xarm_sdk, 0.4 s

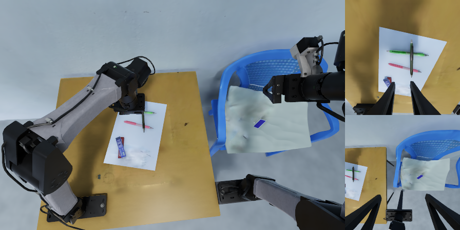R 273 -355 314, 47 1 -88, -1 -100 -2, 92. L 324 95 105, 4 3 -100, -3 -100 -3, 32. Camera 59 -4 729, 36 -8 -93, -9 -99 5
right.set_servo_cartesian([272.6, -355.0, 314.4, -179.0, -27.9, -0.8])
right.set_gripper_position(850)
left.set_servo_cartesian([324.2, 95.5, 104.9, -178.4, -2.3, -2.0])
left.set_gripper_position(295)

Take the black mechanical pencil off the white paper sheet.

left.set_servo_cartesian([325.8, 68.6, 56.1, -179.2, 0.4, 0.3])
left.set_gripper_position(285)
